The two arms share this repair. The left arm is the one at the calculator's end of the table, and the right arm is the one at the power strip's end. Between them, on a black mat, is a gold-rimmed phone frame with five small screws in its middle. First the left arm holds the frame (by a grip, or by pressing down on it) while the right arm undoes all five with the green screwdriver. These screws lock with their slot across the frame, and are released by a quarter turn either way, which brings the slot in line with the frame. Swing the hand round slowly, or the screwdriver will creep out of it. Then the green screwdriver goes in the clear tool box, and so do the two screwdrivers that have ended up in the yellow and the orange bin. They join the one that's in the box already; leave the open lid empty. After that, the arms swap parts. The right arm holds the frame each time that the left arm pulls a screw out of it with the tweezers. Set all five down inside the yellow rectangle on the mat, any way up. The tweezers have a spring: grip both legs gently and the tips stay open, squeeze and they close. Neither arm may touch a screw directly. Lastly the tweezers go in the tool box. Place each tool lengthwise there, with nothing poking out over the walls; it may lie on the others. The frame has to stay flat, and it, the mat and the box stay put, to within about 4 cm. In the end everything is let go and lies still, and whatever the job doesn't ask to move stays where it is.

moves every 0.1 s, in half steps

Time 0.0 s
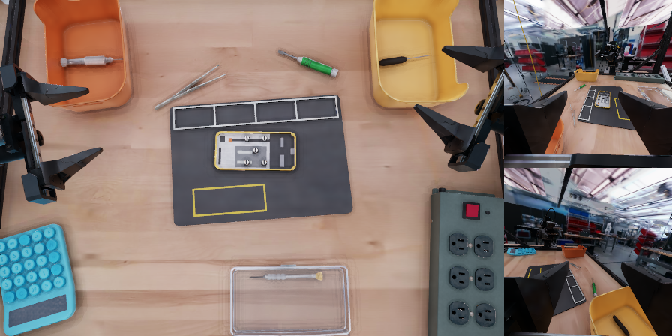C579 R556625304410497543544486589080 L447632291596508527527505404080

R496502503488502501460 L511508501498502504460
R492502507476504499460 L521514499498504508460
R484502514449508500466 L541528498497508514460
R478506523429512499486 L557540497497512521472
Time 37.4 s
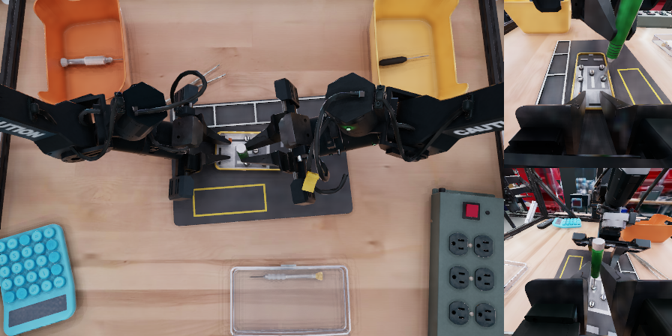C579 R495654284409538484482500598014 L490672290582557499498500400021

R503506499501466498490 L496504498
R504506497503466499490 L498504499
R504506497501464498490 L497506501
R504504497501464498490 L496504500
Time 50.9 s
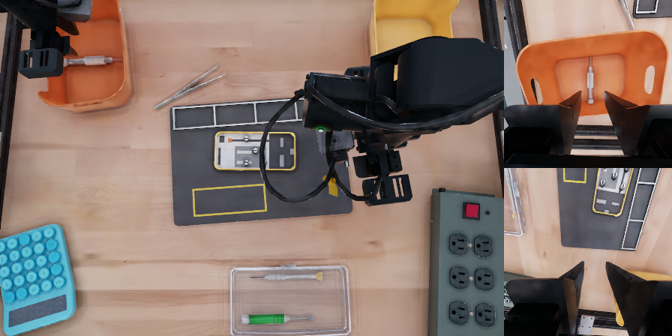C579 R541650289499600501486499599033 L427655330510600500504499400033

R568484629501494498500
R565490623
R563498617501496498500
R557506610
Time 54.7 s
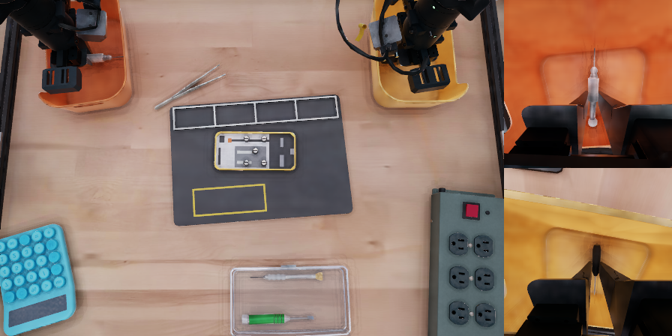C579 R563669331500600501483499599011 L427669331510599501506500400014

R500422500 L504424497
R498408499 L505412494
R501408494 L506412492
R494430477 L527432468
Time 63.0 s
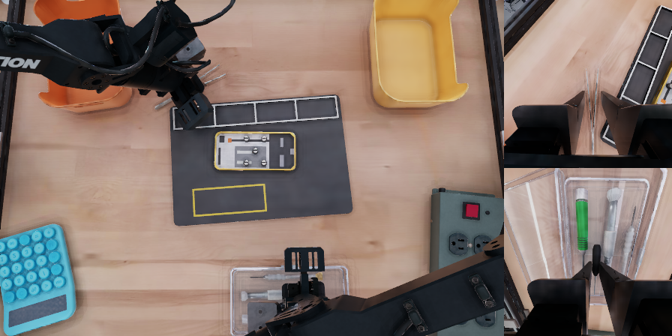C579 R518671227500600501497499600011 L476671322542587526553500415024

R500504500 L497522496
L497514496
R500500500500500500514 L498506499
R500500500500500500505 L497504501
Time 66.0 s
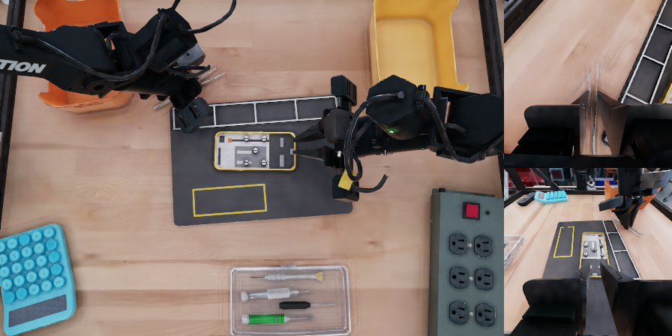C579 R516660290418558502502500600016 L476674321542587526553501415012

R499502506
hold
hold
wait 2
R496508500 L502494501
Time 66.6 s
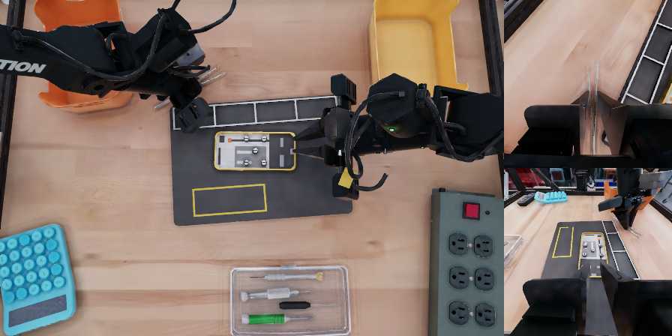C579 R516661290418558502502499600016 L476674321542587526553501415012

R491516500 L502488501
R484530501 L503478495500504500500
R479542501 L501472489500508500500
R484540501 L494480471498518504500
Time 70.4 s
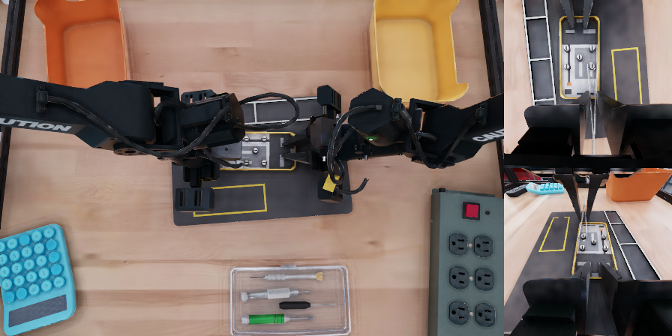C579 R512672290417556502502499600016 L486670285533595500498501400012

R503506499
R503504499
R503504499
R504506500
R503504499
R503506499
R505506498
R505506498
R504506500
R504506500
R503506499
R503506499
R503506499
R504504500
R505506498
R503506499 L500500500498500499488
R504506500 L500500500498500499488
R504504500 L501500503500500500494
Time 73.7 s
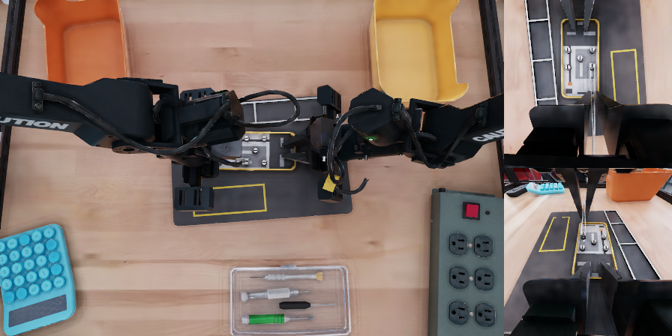C579 R512672290417556502502499600016 L486668285533595500499500400006

R505506498 L503480479500498496494
R503504499 L507492454501494489494
R504506500 L512502439501492485494
R504506500 L512512435499492484494
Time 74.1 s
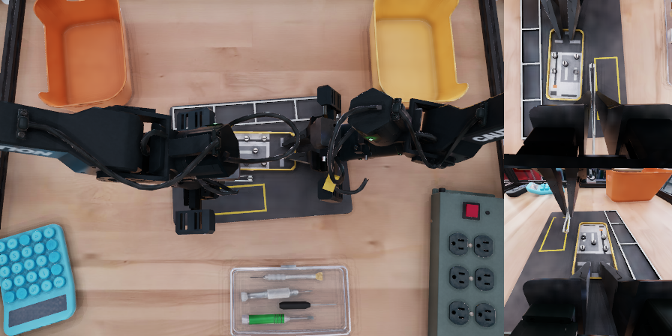C579 R512672290417556502502499600016 L487667275540592501503500400006

R503506499 L511514441499492484494
R503506499 L507522463500494487494
R503506499 L504526482501494489494
R504506500 L502526496501496494494
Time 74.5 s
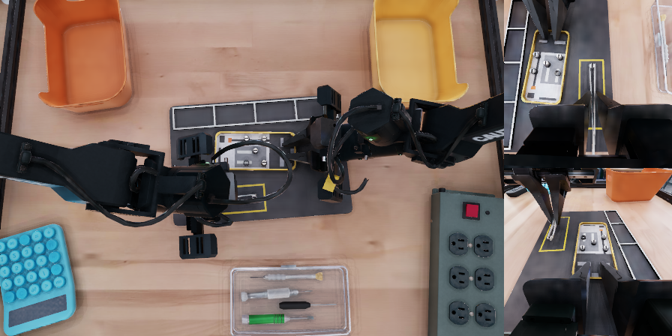C579 R512672290417556502502499600016 L489670269547588503507500400006

R505504498 L499522497
R505506498 L498516499
R503506499 L500508500
R504506500
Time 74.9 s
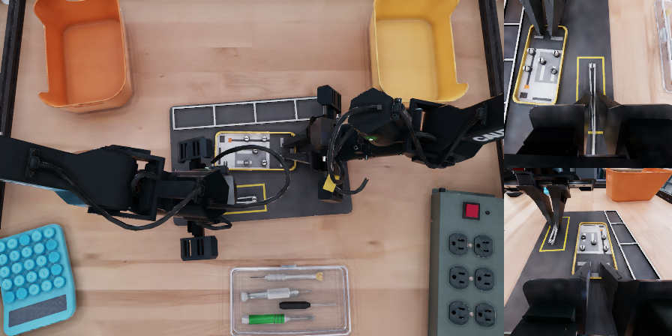C579 R512672290417556502502499600016 L489673269549587504507500400006

R504504500
R503506499
R503506499
R503506499 L499502502500500500514
R503504499
R503504499
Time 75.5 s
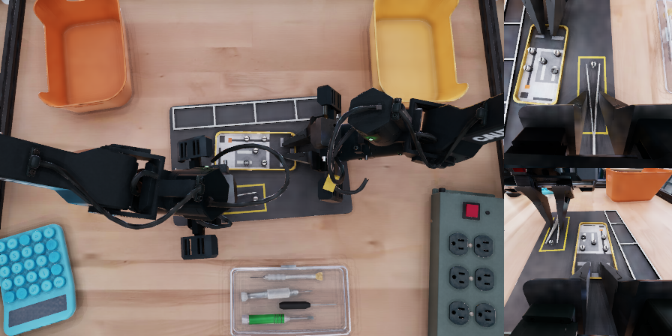C579 R512672290417556502502499600016 L489673269549587504508500400018

R504506500 L498500499500498500492
R504506500 L498500499500500500491
R504506500 L498500499500500500494
R503506499
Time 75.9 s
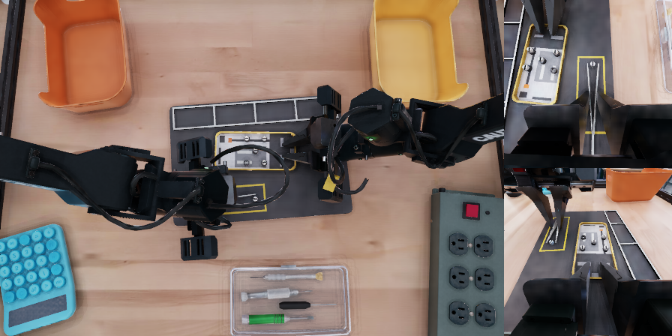C579 R512672290417556502502499600016 L489673269549587504508500400012

R503506499
R503506499
R503504499 L497498501501500503500
R504504500 L497494501
R503506499 L496486500499502506500
R503506499 L496478500499504506500
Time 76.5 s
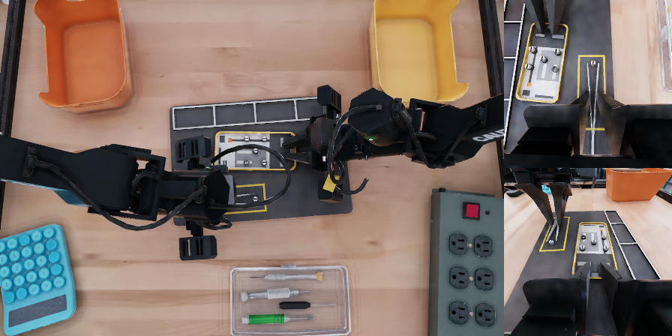C579 R512672290417556502502499600016 L488672269546589504507501400012

R503506499 L499480502500504504500
R503504499 L498486499
R503506499 L501492498
R504506497
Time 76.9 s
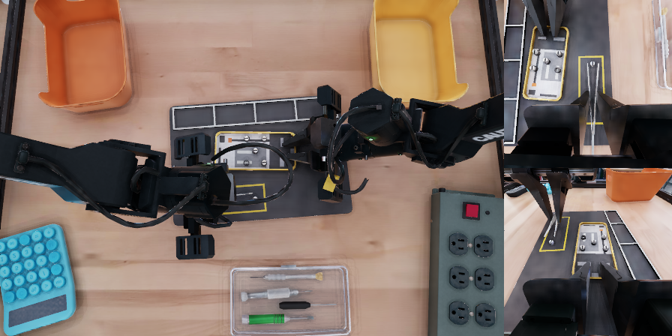C579 R512672290417556502502499600016 L487670269544590503506501400012

R503506499
R504506500
R504506500
R503506499
R504506500
R503504499
R503506499 L498496513499502506500
R503504499 L498490521499504511500
R503506499 L498486546499508515500
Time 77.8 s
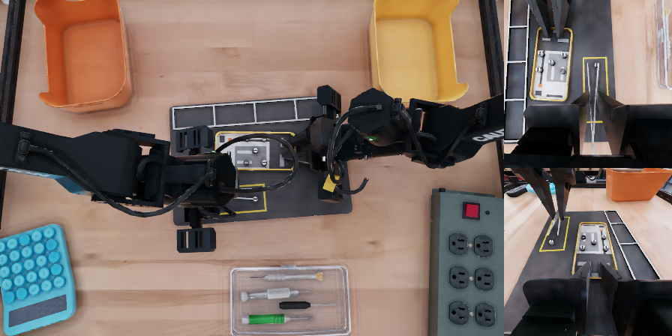C579 R512672290417556502502499600016 L488668272540592502504500400012

R504506500 L496486563500510518500
R503504499 L494490575500508513500
R504506497 L493498579501504507500
R503506499 L492502576
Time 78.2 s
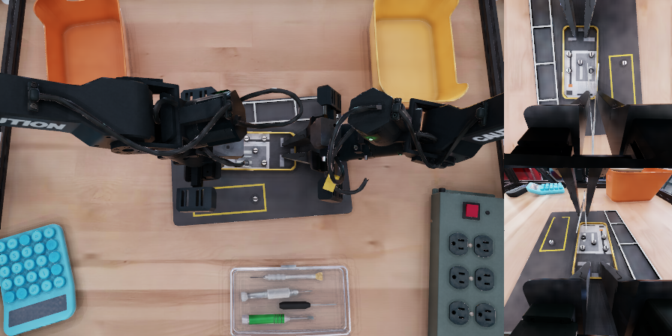C579 R512672290417556502502499600016 L487666287533594500500500400012

R504506500 L494504573
R503504499 L495508551
R503506499 L499512530
R503506499 L499514511
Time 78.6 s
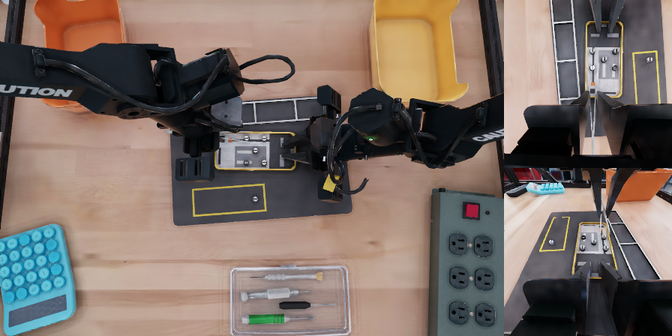C579 R512672290417556502502499600016 L486668296533594500499500400012

R503504499 L499516502
R505506498 L498512499
R503506499 L498508499
R504506500 L500504500
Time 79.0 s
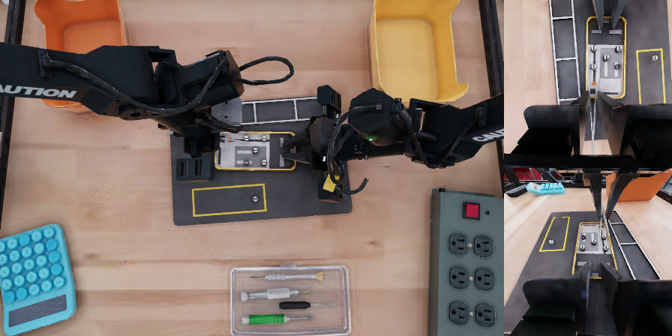C579 R512672290417556502502499600016 L486670296533594500499500400012

R504504500
R504506500
R503506499
R504506497
R504506500
R504506500
R503506499
R503506499 L500500500502500501488
R504504500 L500500500502500501488
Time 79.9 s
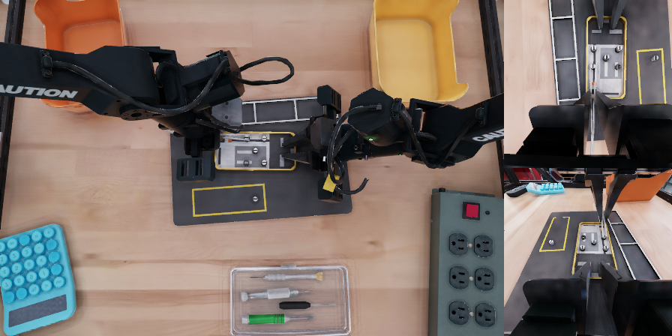C579 R512672290417556502502499600016 L486670296533594500499500400006

R503504499 L500502500500500500494
R503506499 L500500500500500500494
R503506499 L498500499499500502494
R503504499
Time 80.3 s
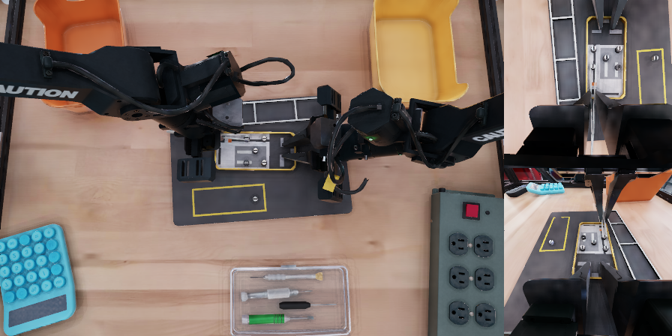C579 R512672290417556502502499600016 L486670296533595500499500400006

R504504500
R503504499
R505506498
R503506499
R504506500
R504506500
R504506500
R503506499
R503506499
R503506499
R504506500
R503504499 L500496500
R503506499 L500488500
R503506499 L501482498
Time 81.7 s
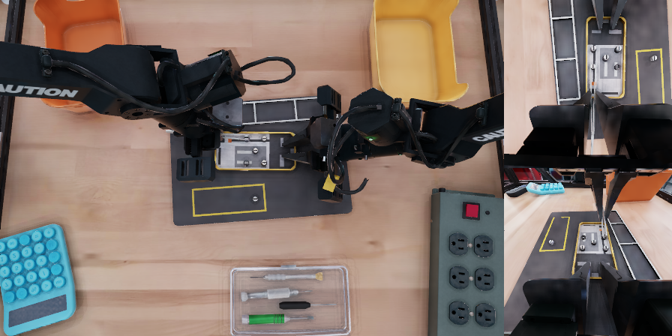C579 R512672290417556502502499600016 L486669296532595500499500400006

R504506500 L502478487499500497494
R505504498 L501478476500500496494
R504506500 L499488453502496492494
R504506500 L497498434501494489494
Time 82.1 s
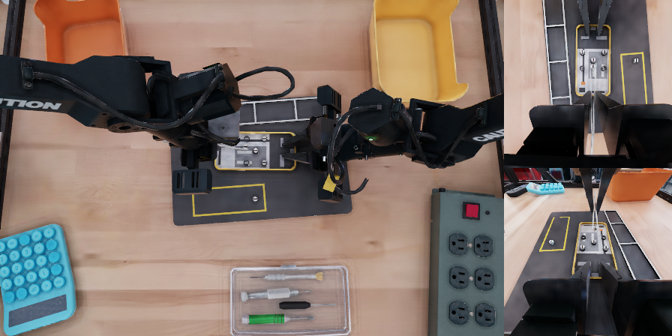C579 R512672290417556502502499600016 L485666289535594500500500400006

R504506500 L497506423499494488494
R503506499 L499506424500494487494
R503504499 L499508428500494487494
R503506499 L498510432500494487494
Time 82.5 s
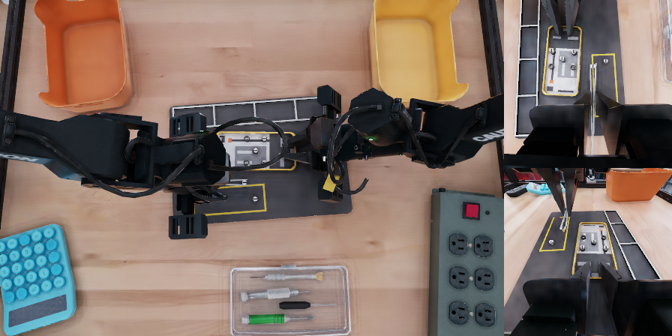C579 R512672290417556502502499600016 L485667275542591502503500400006

R503506499 L500518455501494489494
R503506499 L501524476500494491494
R503506499 L502524492501496494494
R503506499 L499524497
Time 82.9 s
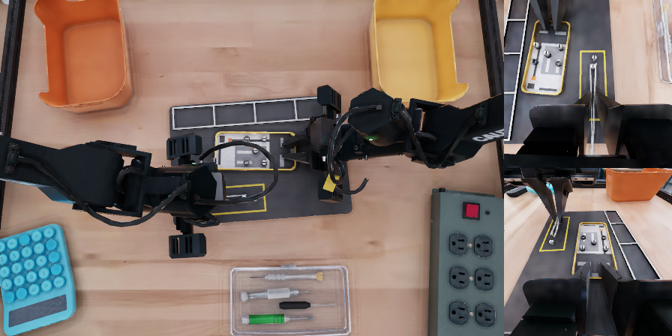C579 R512672290417556502502499600016 L485672269548588504507500400006

R503504499 L500514500
R503504499 L500508500
R503504499 L500504500
R504506500
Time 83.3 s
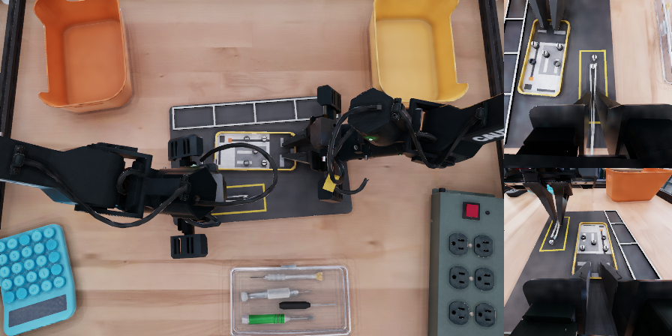C579 R512672290417556502502499600016 L485672269549587504507501400006

R505506498 L497504501
R504506497 L497504501
R503506499 L497502501500500500514
R504506500
R504504500
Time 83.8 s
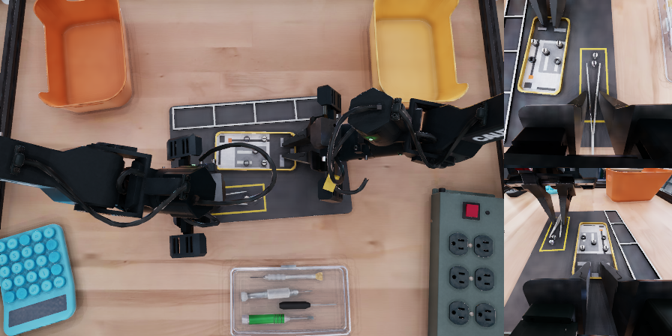C579 R512672290417556502502499600016 L485673269548587504507501400018

R503506499 L500502500500498500492
R503506499 L500502500500498500491
R503504499 L500500500500500500494
R503506499
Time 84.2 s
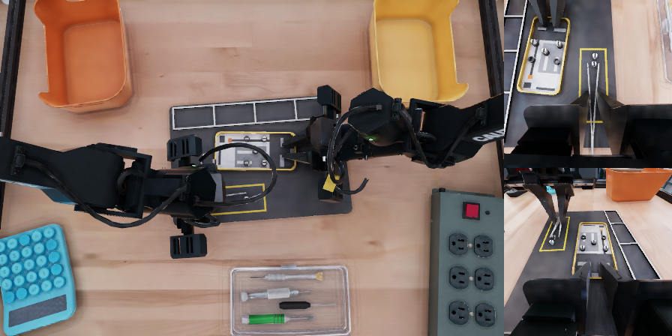C579 R512672290417556502502499600016 L485673269549587504507500400012

R503506499
R503506499
R503506499 L500496500
R503506499 L498494499498502504500
R503506499 L496486500499504506500
R503504499 L496478500501504507500
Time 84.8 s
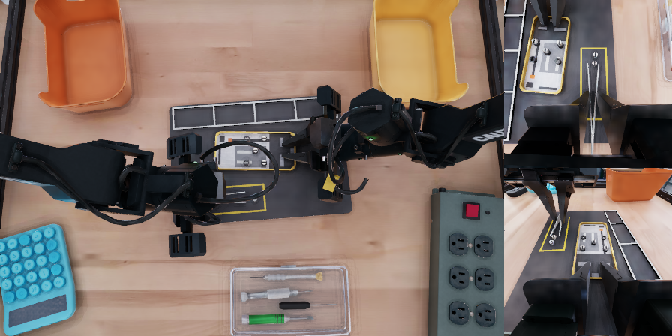C579 R512672290417556502502499600016 L484672270546589503506500400012

R503504499 L496482500502502505500
R503506499 L496486498498502504500
R503506499 L498494499
R503506499 L502496501
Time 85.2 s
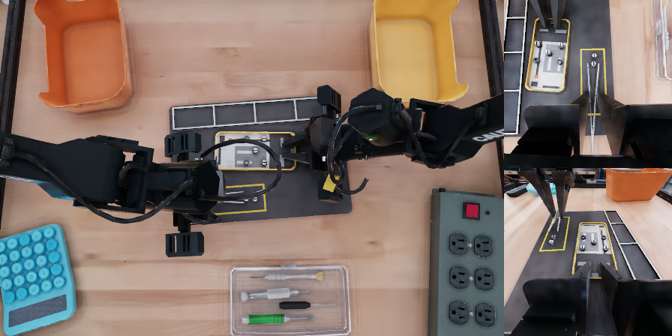C579 R512672290417556502502499600016 L484669269543590502505500400012

R503504499
R504504500
R503504499
R503506499
R503506499
R503504499
R505506498
R503506499 L501496507500502504500
R504506500 L504492515502504510500
R504506500 L507488535501506516500
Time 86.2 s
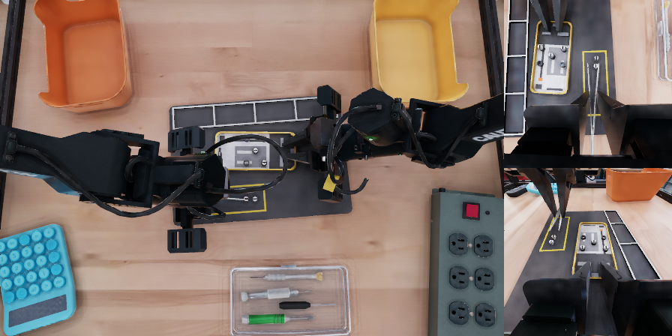C579 R512672290417556502502499600016 L485668272540592502503501400012

R503506499 L511486550501508521500
R504506500 L515490565501506516500
R504504500 L516496568502504510500
R503506499 L516502563
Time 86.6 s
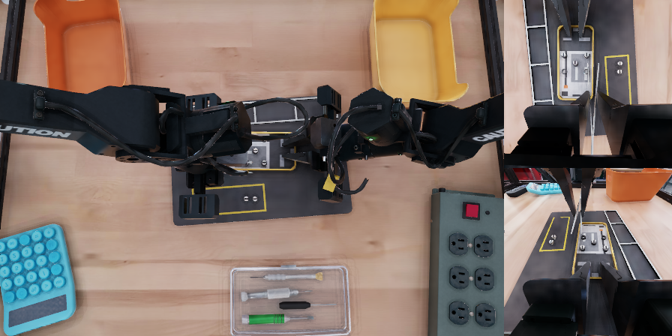C579 R512672290417556502502499600016 L488666284531595501500501400012

R503506499 L514504558
R503506499 L508508537
R503504499 L504510520
R505504498 L503514504
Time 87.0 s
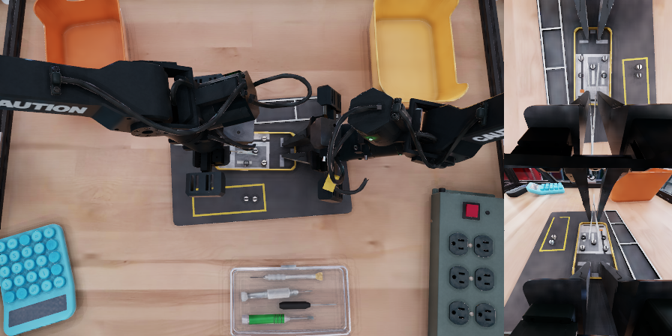C579 R512672290417556502502499600016 L489668290531595501499501400012

R505506498 L501514503
R504506500 L499512502
R504506500 L497508501
R504506500 L498504499
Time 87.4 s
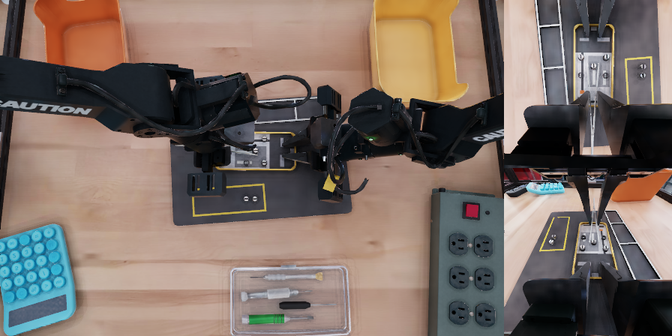C579 R512672290417556502502499600016 L489670291531595501499501400012

R503506499
R503506499
R503506499
R504506500
R504506500
R504506500
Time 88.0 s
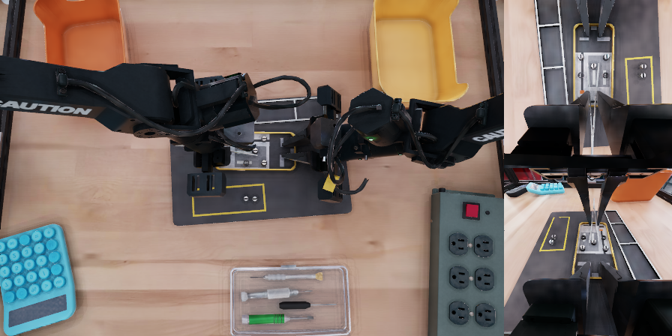C579 R512672290417556502502499600016 L489670291531595501499501400012

R504506500
R503506499
R503506499
R503504499
R503504499 L502500501500500500488
R503506499 L501500498500502500488
R504506500 L500500500500500500494
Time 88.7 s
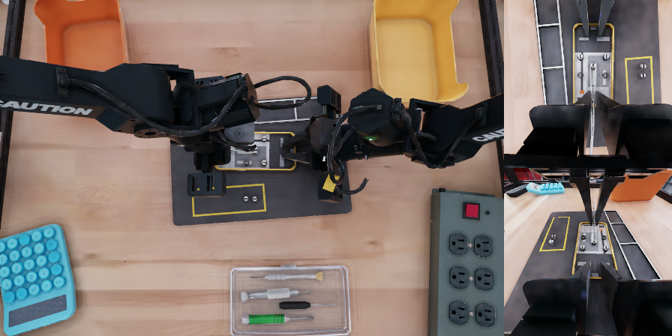C579 R512672290417556502502499600016 L489670290531595501499501400006

R505506498 L499500502500500500494
R503506499 L500500500500500500494
R503506499
R503504499
R504506500
R505506498
R503506499
R503506499
R504506500
R504506500
R504506500
R504506497
R504506500
R504506500
R503506499 L500498500
R504506497 L500496500
R503504499 L502488501
R504506500 L502480501
R504506500 L496480489
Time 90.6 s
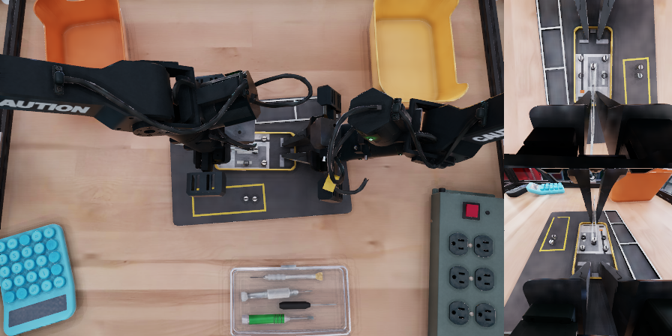C579 R512672290417556502502499600016 L489668290531595500499501400006

R503506499 L491480478500498496494
R504506500 L483490456500496491494
R503504499 L479500443499494488494
R503506499 L477506433499494488494
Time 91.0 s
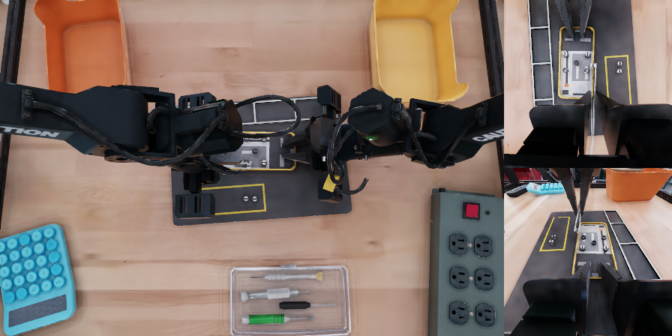C579 R512672290417556502502499600016 L486666281536593501501501400006

R503504499 L476508430499494488494
R503506499 L479510438499494488494
R503504499 L482514447500494487494
R503506499 L487520467501496489494
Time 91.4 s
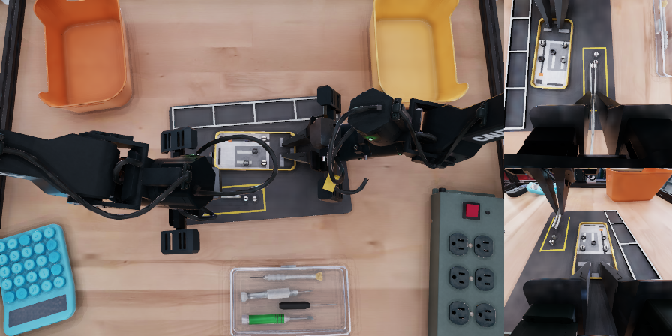C579 R512672290417556502502499600016 L482669269544590503505500400006

R504506500 L494526484500496491494
R503504499 L499522497500496496494
R504506497 L500520500
R503506499 L500512500
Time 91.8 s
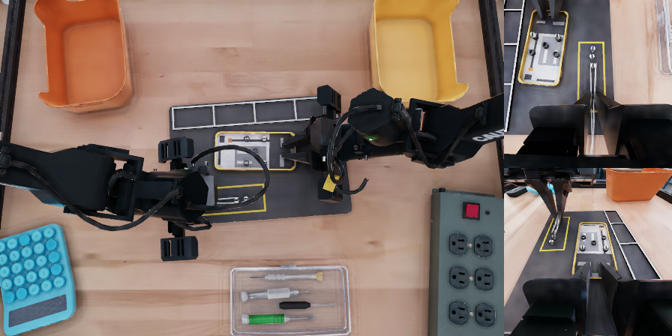C579 R512672290417556502502499600016 L482672268546589503507500400006

R504506500 L500508500
R503504499
R503506499
R503506499
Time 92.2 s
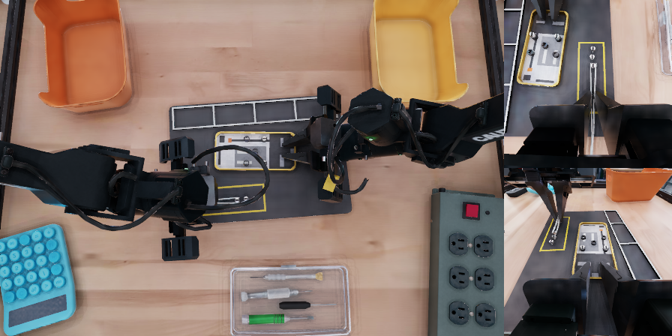C579 R512672290417556502502499600016 L482673268547588503507500400006

R503504499
R503504499 L498502499500500500514
R503506499
R503506499
R503504499 L500500500500500500492
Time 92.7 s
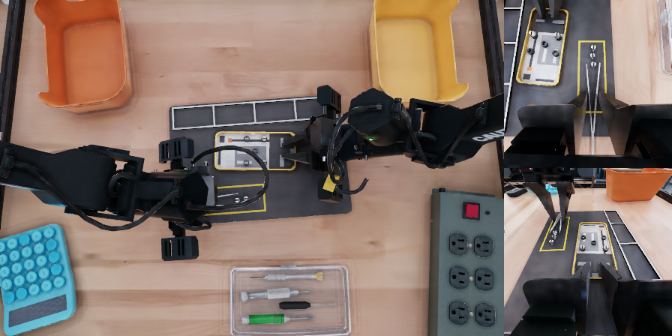C579 R512672290417556502502499600016 L481673268547588504507500400018

R504504500 L500500500500500500491
R503506499 L500500500500500500494
R504506500
R503506499
R503506499
R503506499 L499496502
R504506500 L499492502501502503500
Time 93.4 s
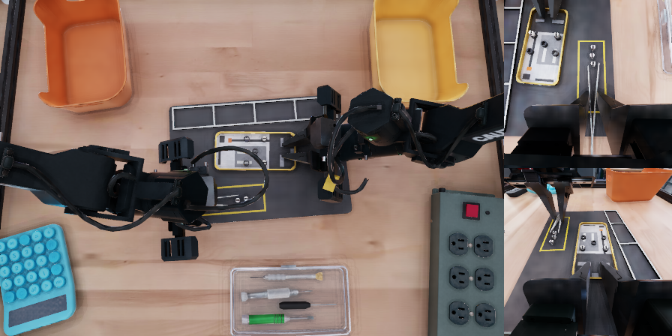C579 R512672290417556502502499600016 L481673268547588504507500400012

R505504498 L497484501500504504500
R505506498 L496478498499504506500
R503506499 L496480498
R504506500 L499484497500502504500
